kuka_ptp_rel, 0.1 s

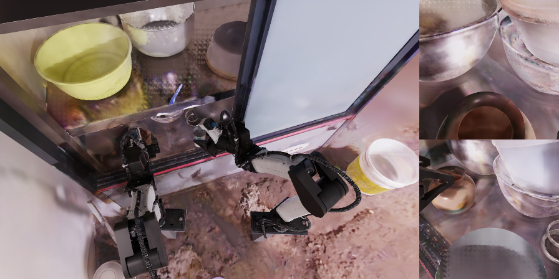R joints 39 85 35 30 -24 -8, 282 81 148, 42 85 -32, 90 -44 0, 48. L joints 19 50 4 30 2 1, 282 319 117, 92 27 -27, 28 -96 -1, 91. Camera -163 46 909, 50 0 -87, 3 -100 2

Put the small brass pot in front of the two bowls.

R: GRIP(37.1)
L: PTP_REL {A1 -0.83, A2 -6.16, A3 1.75, A4 -7.37, A5 1.64, A6 0.31}
L: GRIP(92.5)
